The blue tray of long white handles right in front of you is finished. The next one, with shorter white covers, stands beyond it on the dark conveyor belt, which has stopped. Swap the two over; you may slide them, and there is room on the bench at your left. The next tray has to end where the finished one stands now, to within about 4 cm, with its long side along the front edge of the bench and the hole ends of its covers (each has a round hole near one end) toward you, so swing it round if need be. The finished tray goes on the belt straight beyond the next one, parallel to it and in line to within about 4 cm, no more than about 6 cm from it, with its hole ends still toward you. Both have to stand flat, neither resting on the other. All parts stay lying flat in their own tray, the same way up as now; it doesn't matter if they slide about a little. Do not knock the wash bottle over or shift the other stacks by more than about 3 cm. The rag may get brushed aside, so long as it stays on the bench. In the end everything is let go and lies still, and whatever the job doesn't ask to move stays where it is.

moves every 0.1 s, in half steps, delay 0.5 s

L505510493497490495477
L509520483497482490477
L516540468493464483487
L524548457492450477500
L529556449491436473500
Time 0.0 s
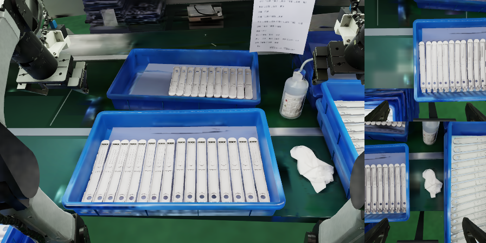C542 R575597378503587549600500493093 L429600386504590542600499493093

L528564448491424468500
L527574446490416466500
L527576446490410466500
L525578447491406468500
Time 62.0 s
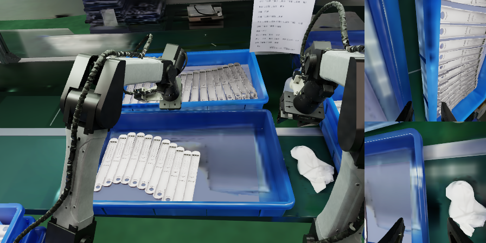C542 R565647403485593535597520490056 L484657446505585553506447584036

L514454536520496491500
L514454536520496491500
L512460533519498494500
L508470523514498497500
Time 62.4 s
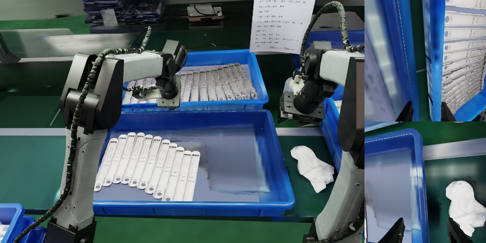C542 R565647403485593535597520490056 L483656444503588548507452587036

L503480514510498497500
L501486506
L501490502
hold
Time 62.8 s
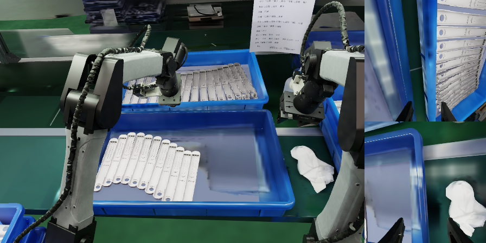C542 R565647403485593535597520490056 L484653446504586551506448586036

L500506496
L500510496
L500508496
L500510496
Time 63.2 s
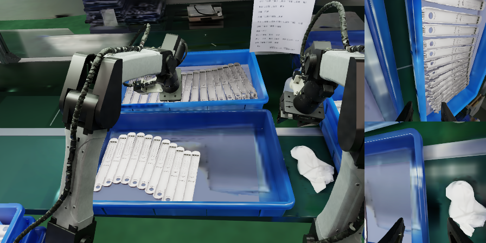C542 R565647403485593535597520490056 L485650448506583556504444583036

L500508496
L500508496
L500508496
L498508497
L498508497
L498508497
L498508497
L498508497
L498508497
L498508497
L499506498
L499504498
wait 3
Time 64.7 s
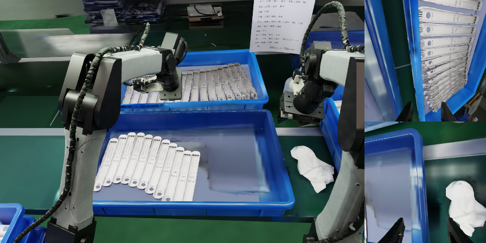C542 R565647403485593535597520490056 L485649448506582557503443582036

hold
hold
hold
hold
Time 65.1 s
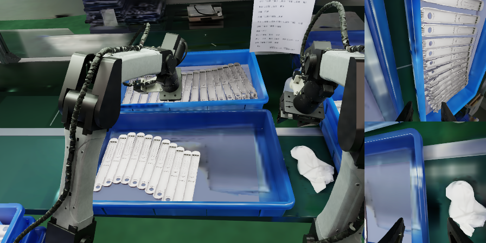C542 R565647403485593535597520490056 L485650448505583556504444582036

done
